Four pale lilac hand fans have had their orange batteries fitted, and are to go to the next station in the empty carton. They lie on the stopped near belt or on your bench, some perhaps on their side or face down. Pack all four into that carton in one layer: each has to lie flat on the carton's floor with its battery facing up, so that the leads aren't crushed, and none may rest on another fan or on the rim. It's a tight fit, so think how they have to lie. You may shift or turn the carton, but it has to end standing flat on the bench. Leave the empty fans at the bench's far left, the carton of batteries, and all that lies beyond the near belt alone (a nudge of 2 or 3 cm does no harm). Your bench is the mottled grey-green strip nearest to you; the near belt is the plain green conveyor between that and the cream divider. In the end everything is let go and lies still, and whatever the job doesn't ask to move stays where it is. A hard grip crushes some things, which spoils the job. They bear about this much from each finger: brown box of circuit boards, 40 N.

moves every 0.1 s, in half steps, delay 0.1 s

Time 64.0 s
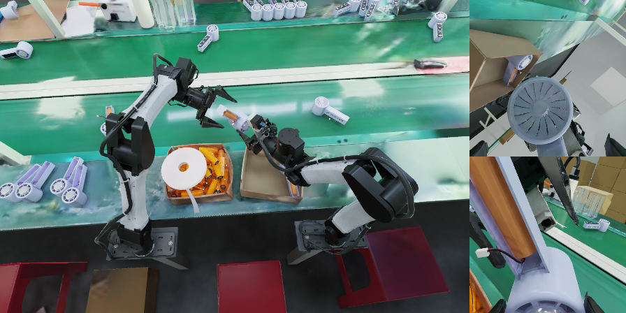C562 R504677375433511573571480568058 L491673382589542481545427550091

R536514501466508503490 L481500510
R527510499461508504490 L470504517497496500500
R519494502461510507490 L464504522497492500500
R512472502463512511490 L458506523497492500500
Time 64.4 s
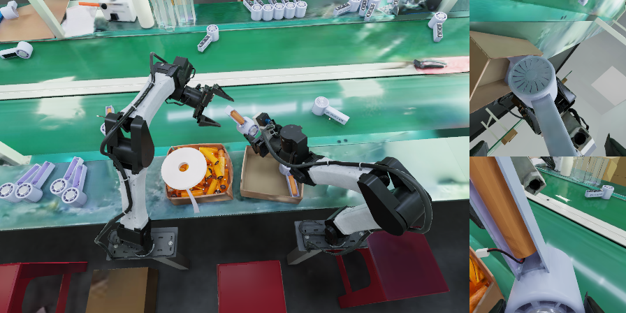C562 R511685373438533571574493567058 L488673383589542481545427552091

R509464502464514512490 L456504519494492501500
R513466497466516511490 L460502511
R513472493465518508490 L462502508
R519474487465520505490 L476498501506502499500
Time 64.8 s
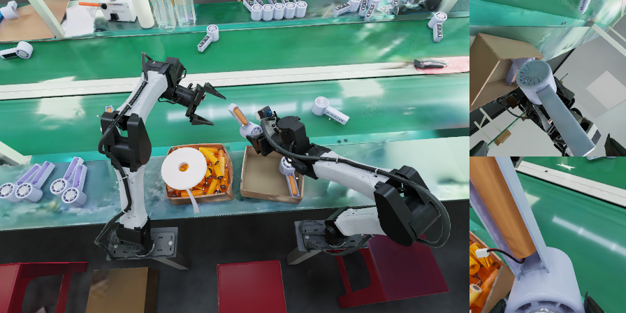C562 R513685370444551565579509561058 L482673384589542482544430556091

R518474484465522505490 L485496496510506498500
R518472478466522503490 L494496495511508499500
R517472475466522501490 L497496495510508498500
R518474471467522499490 L497498497510506498500
